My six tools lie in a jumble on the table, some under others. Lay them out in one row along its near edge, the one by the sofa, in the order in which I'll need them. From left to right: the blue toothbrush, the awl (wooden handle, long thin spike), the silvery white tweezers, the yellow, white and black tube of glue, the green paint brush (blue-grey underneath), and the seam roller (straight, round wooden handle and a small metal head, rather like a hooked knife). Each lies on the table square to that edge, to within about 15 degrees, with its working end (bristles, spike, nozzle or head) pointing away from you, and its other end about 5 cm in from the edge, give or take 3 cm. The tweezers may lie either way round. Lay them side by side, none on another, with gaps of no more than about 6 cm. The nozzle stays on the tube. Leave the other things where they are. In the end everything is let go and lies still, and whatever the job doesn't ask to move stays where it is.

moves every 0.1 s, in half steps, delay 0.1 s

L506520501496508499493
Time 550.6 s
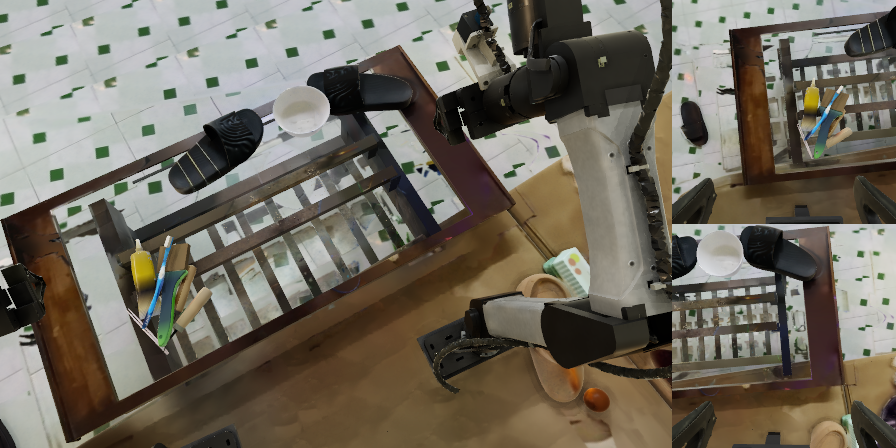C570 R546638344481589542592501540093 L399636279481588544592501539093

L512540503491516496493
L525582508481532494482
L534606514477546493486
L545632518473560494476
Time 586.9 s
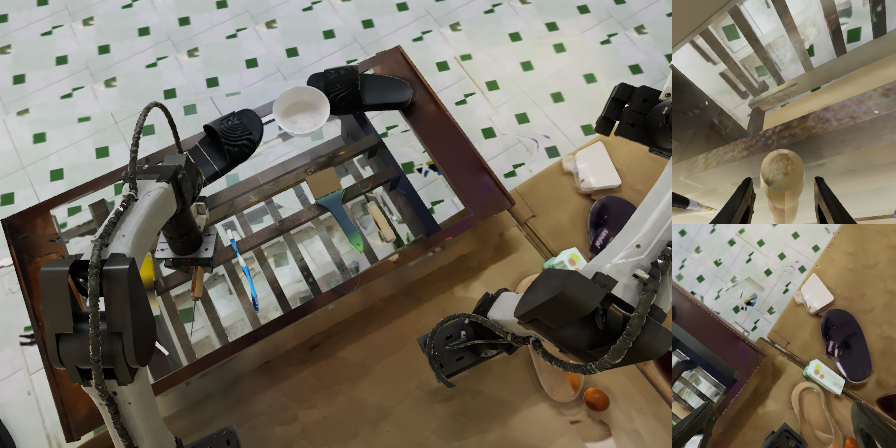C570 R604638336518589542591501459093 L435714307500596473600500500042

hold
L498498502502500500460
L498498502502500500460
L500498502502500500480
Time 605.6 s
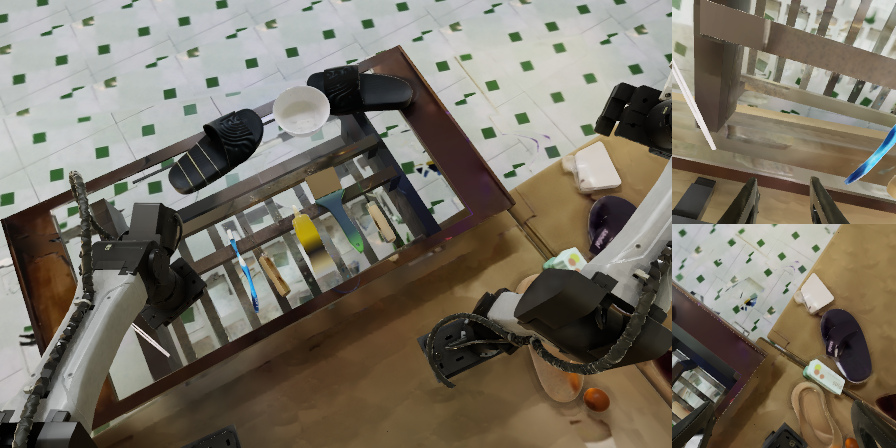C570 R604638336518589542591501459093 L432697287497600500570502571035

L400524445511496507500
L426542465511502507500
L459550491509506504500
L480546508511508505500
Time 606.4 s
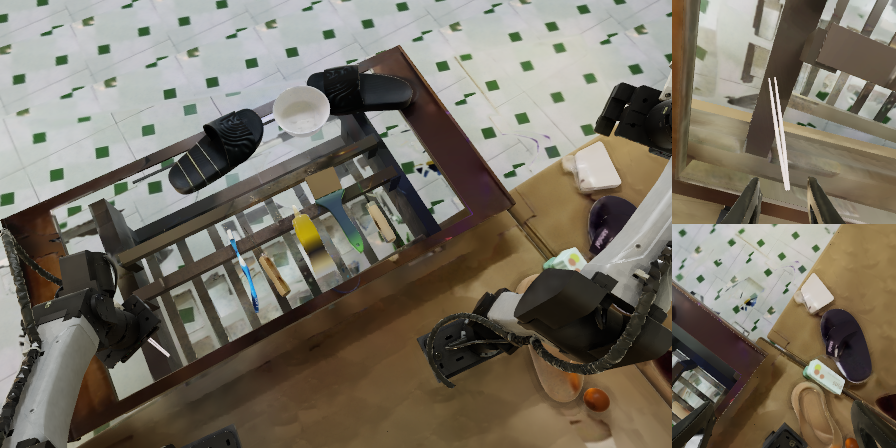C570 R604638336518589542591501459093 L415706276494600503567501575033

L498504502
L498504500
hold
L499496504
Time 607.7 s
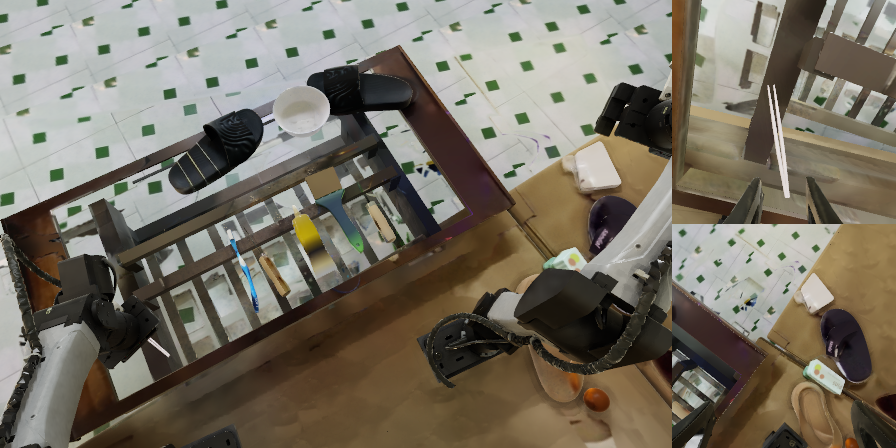C570 R604638336518589542591501459093 L415707275493600506565500576028

L498516500505486507500
L492520510503492507500
L494524509501494506500
L494528507499496504500
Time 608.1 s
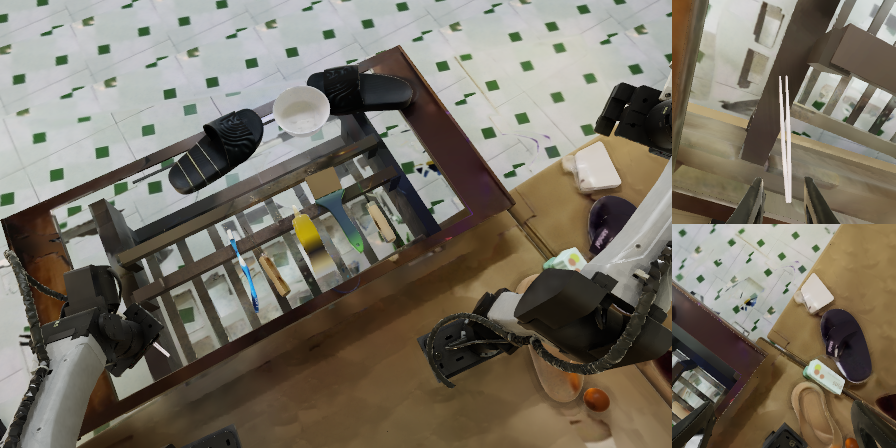C570 R604638336518589542591501459093 L415709274491599509561499579028

L495530505
L495528505
L495526505
L495524505
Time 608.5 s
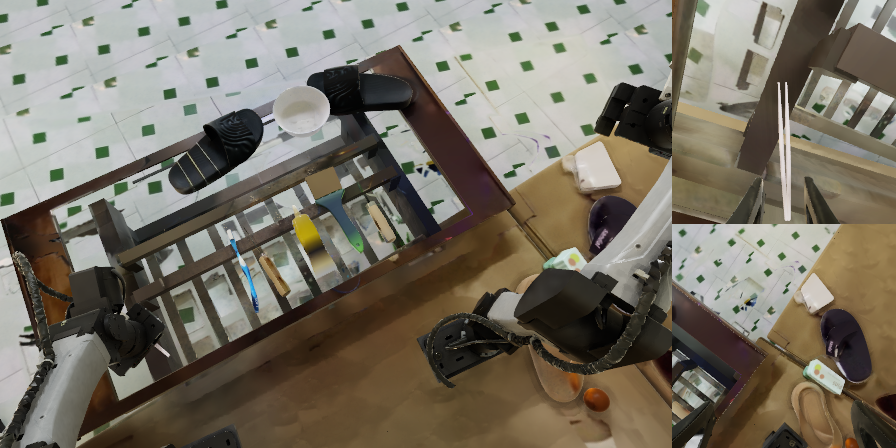C570 R604638336518589542591501459093 L414712275491599509561499579028

L495522503
L496516501
L496512499
L498510500
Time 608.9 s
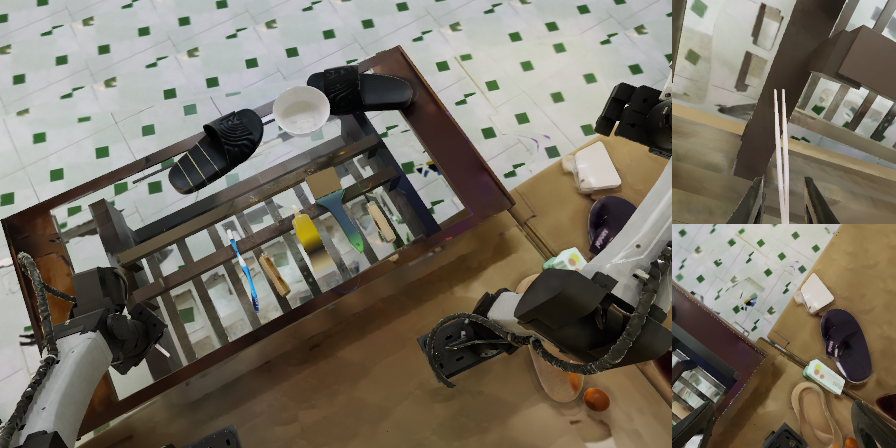C570 R604638336518589542591501459093 L414714276491599510561498579028

L498510498
L498510498495498503500
L499510496495498503500
L499508496
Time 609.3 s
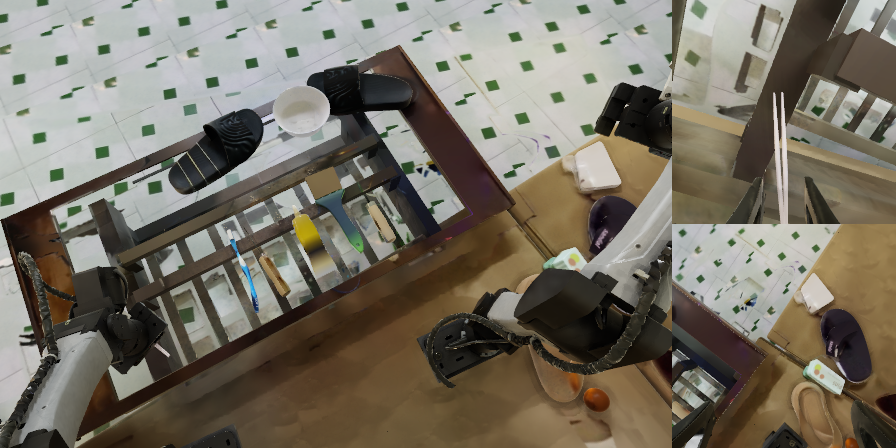C570 R604638336518589542591501459093 L414714276490599510561498579028

L497508495
L497508495
L499508496
L499508496
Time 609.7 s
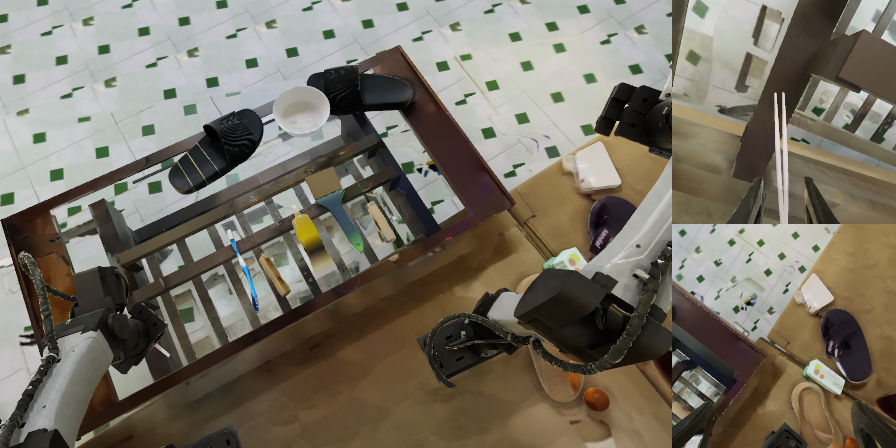C570 R604638336518589542591501459093 L414714276490599509560499580028

L497508495
L499508496
L499508496
L499508496496500501472
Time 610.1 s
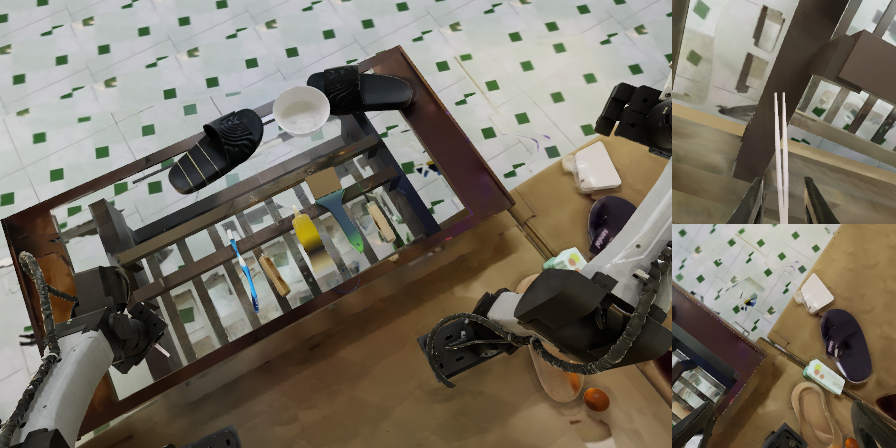C570 R604638336518589542591501459093 L414714276489599509560499580028

L499508496496500501472
L502508498497500497490
L503508497498500498494
L505508497498500498494
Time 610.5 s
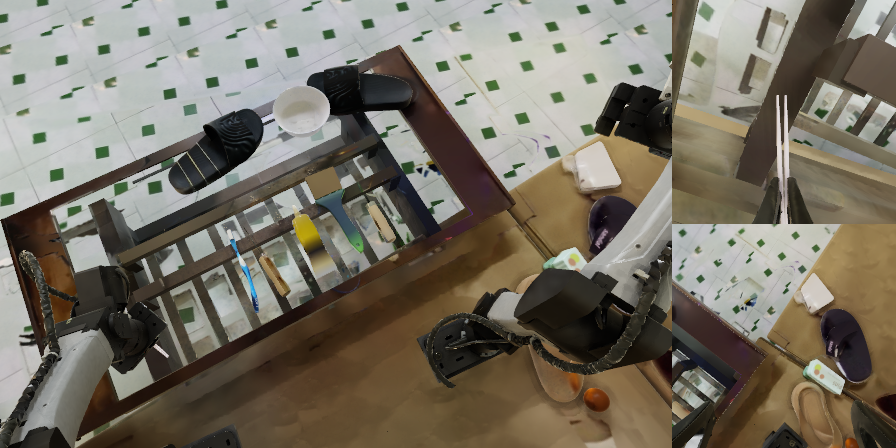C570 R604638336518589542591501459093 L413714276488599508560501580007

L505508497498500498494
L505508497
L503508497
L503508497
L505508497
L505508497
L505508497
L505508497
L505508497
L505508497
L503494497
L505482497
L508454500
L513424505498502498494
L550404532502510498494
L586398554504518499494
L623426564502524498494
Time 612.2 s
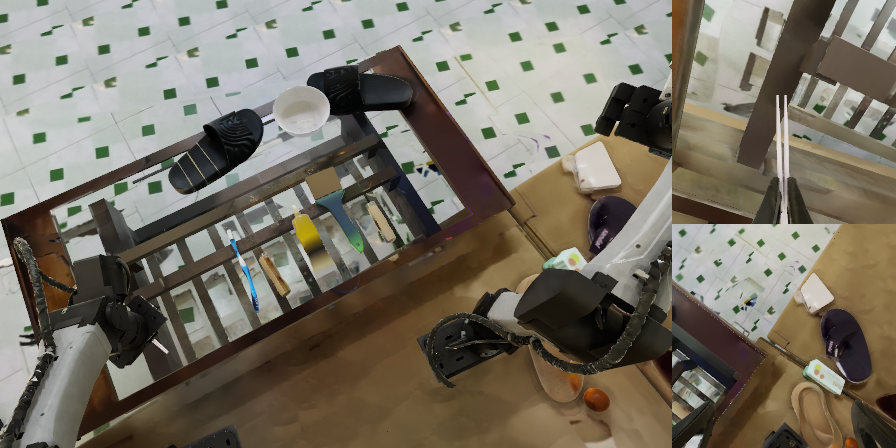C570 R604638336518589542591501459093 L417706279489599508563501577007

L636454561498520498494
L638480560494518499494
L635486565496516499494
L635482575500516500494
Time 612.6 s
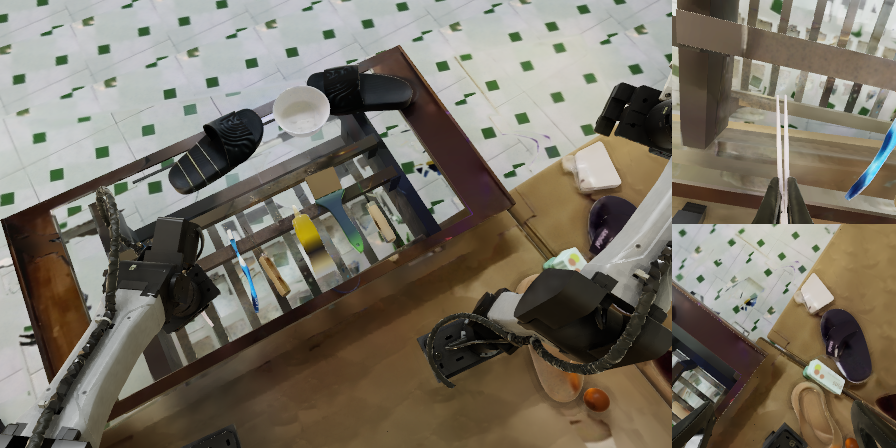C570 R604638336518589542591501459093 L444702292491599509578501563007

L634478579504516499494
L634482579504518499494
L629490572502520500494
L606516559500516500494
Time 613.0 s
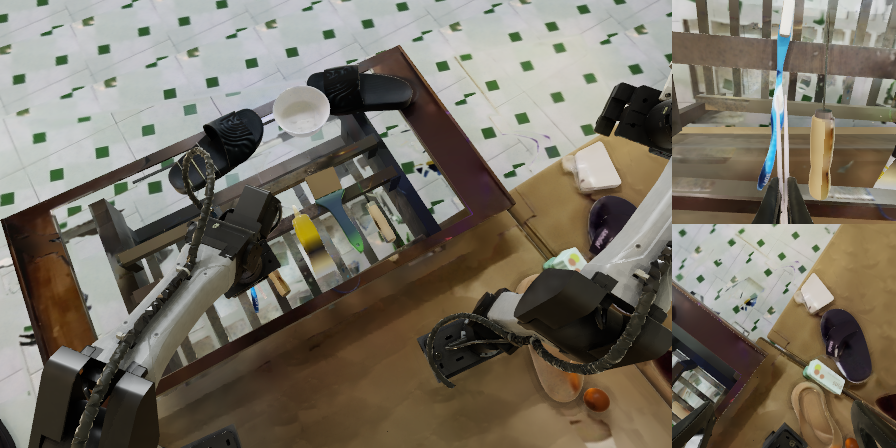C570 R604638336518589542591501459093 L467702306493599512586500552007

L584540546500514500494
L544548522498506502494
L523540517
L513524517505500497494
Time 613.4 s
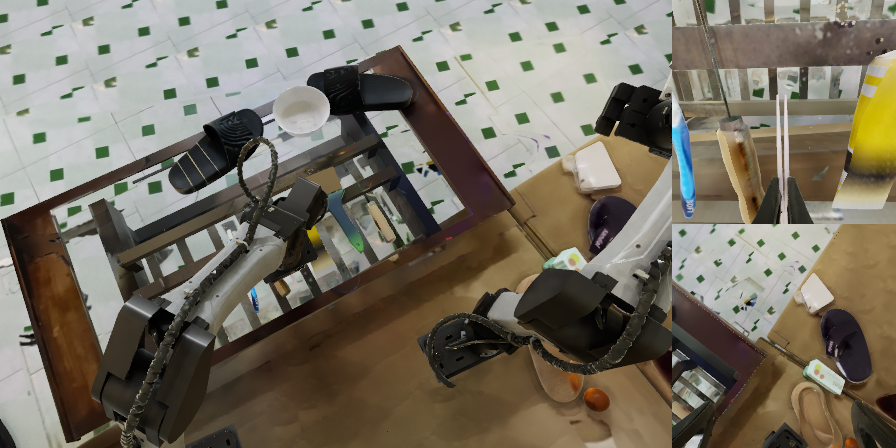C570 R604638336518589542591501459093 L476711310492599509589503546007

L511516517509500496494
L506508510507500497494
L503504505
L503498503
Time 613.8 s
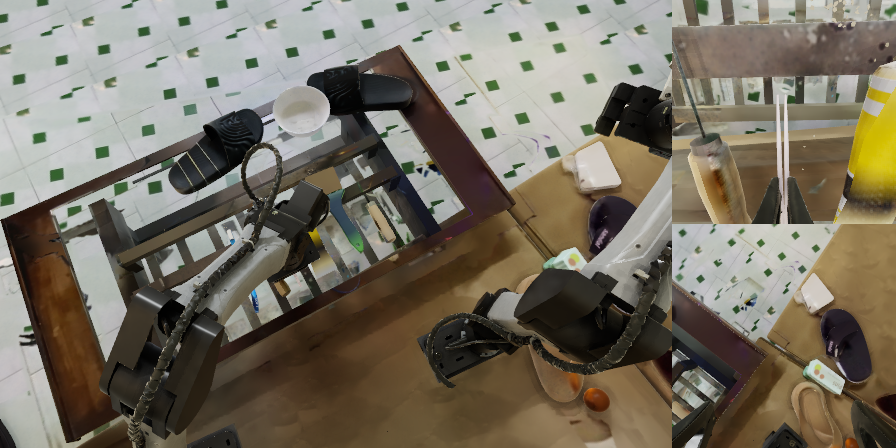C570 R604638336518589542591501459093 L477714312493599512589501547007

hold
hold
L501498496
L501498496
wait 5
L500498500500500500514
L500498500500500500514
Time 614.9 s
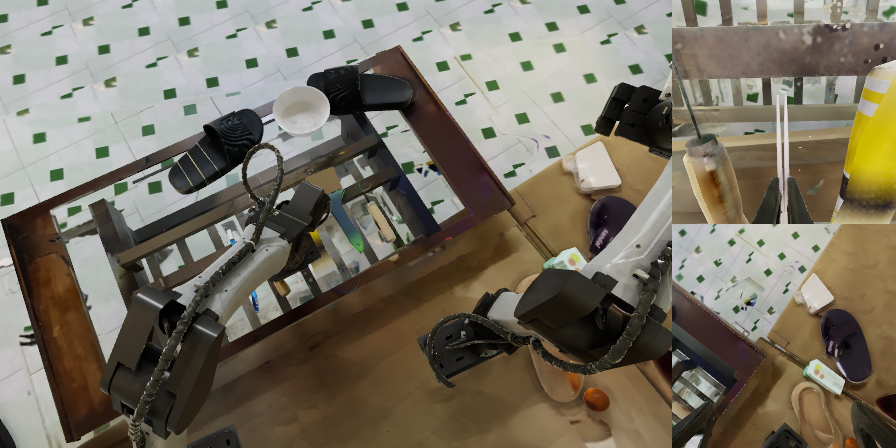C570 R604638336518589542591501459093 L478714312493599512588500547008

L500498500500500500512
hold
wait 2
L501472496
L503448495
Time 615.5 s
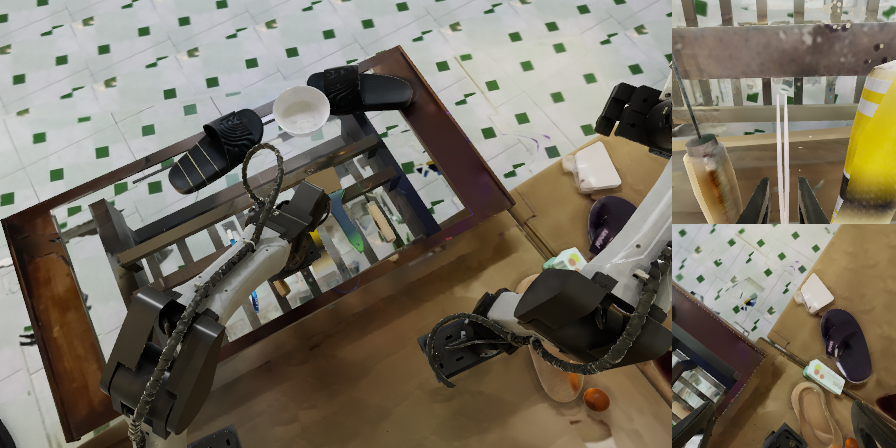C570 R604638336518589542591501459093 L478714311493599512588501547020

L510396494
L519346498508500500500
L533316516520500502520
L542314522527500508520
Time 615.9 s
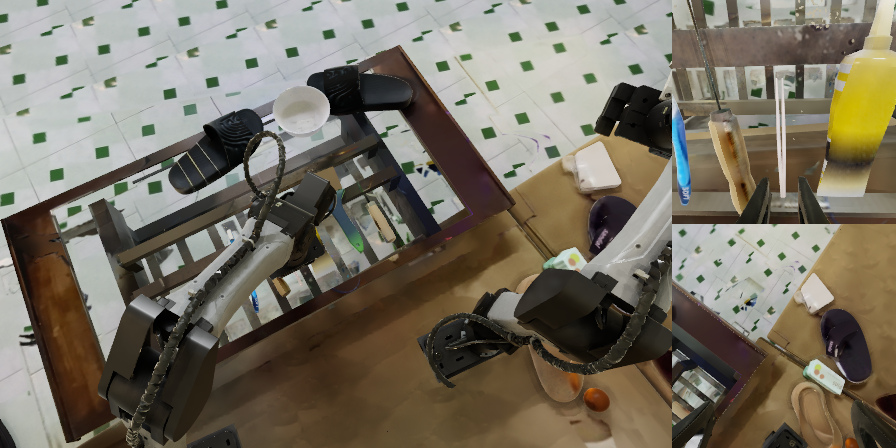C570 R604638336518589542591501459093 L480703312492599512589501546025

L532362520524498512520
L518410512517496514510
L496460501505494513505
L487486501500494510500
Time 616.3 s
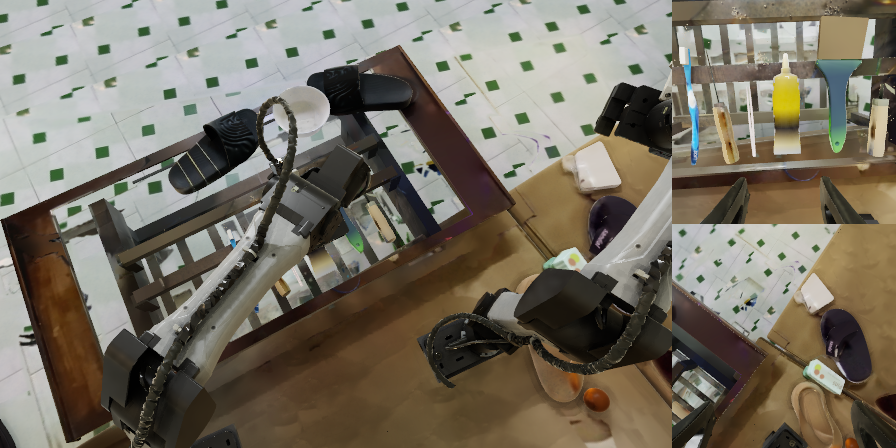C570 R604638336518589542591501459093 L488680316491596526589496545049

L487500501498496508500
L491502502
L495498505
L497498505
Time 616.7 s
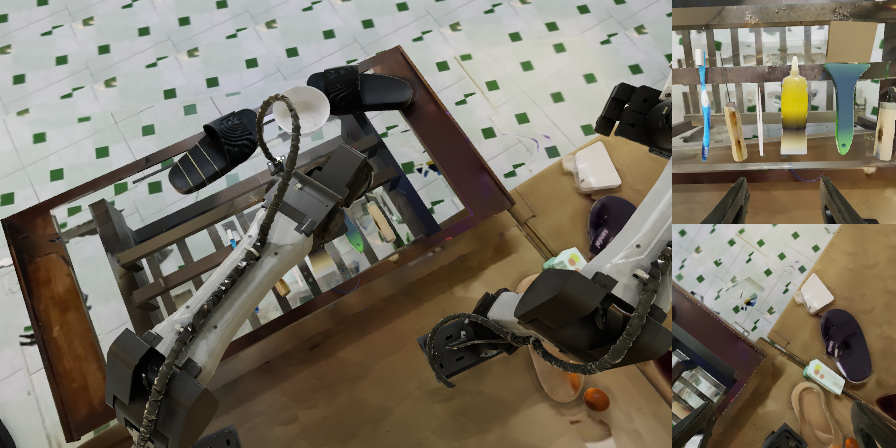C570 R604638336518589542591501459093 L487680315486596525589500546049

L499498506
L501498506
L501498504
hold
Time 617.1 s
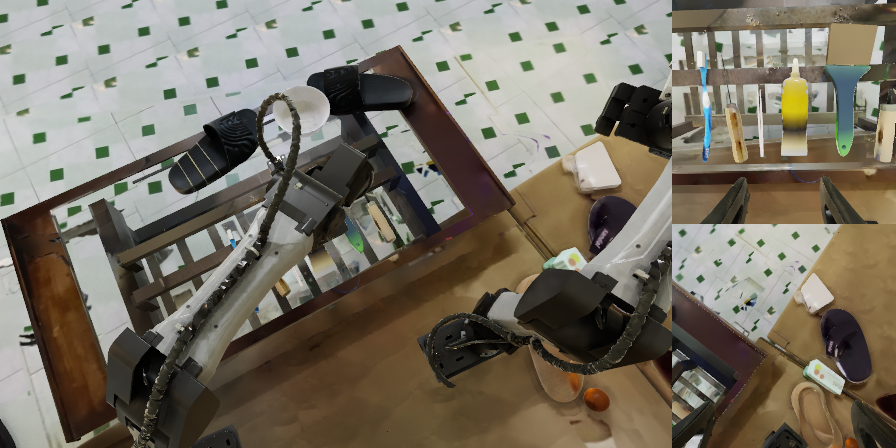C570 R604638336518589542591501459093 L487680316486596526589500546049

hold
hold
hold
hold
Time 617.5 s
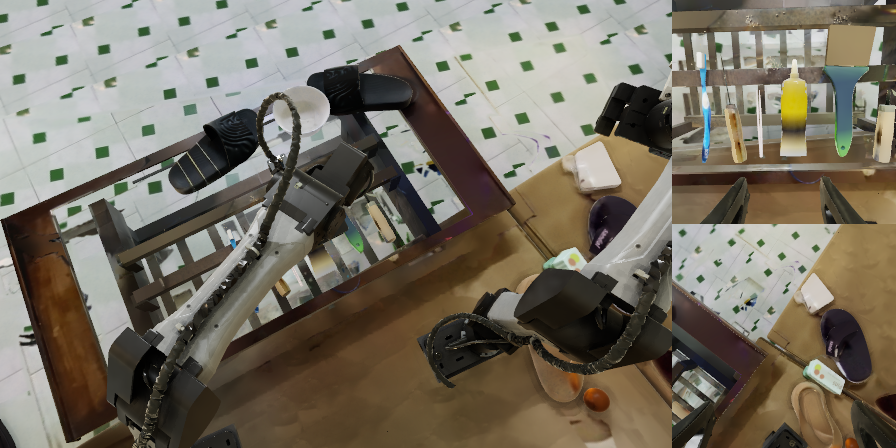C570 R604638336518589542591501459093 L487680316486596526589500546049

hold
hold
hold
hold
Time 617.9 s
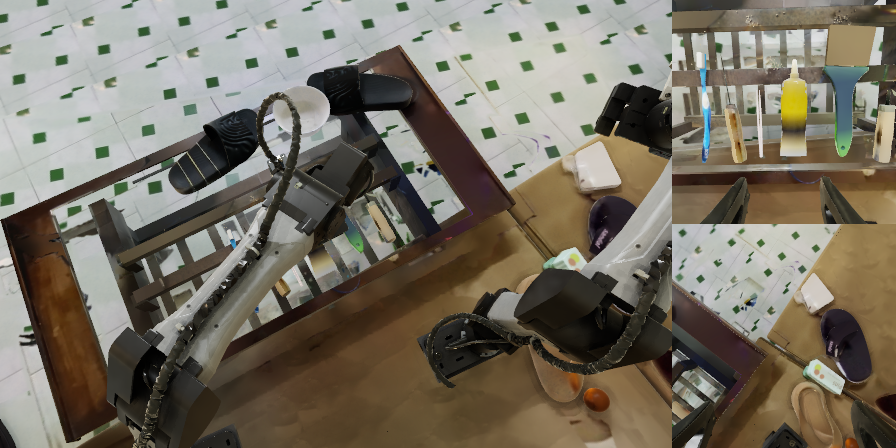C570 R604638336518589542591501459093 L487680316486596526589500546049

hold
hold
hold
hold
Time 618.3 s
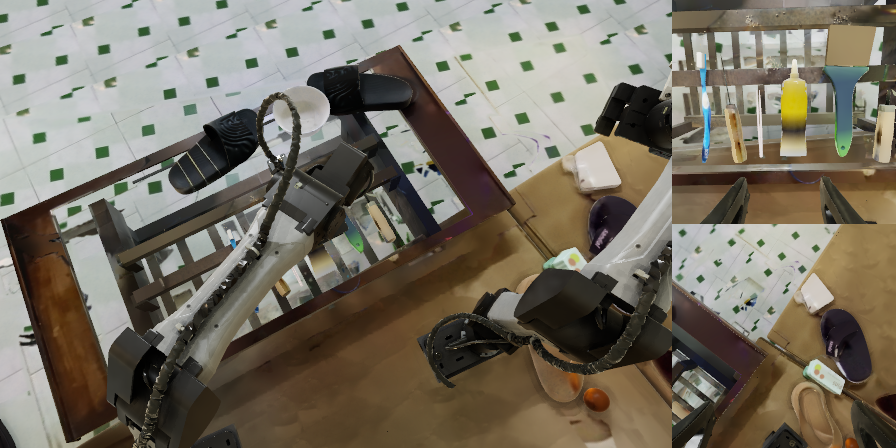C570 R604638336518589542591501459093 L487680316486596526589500546049

done
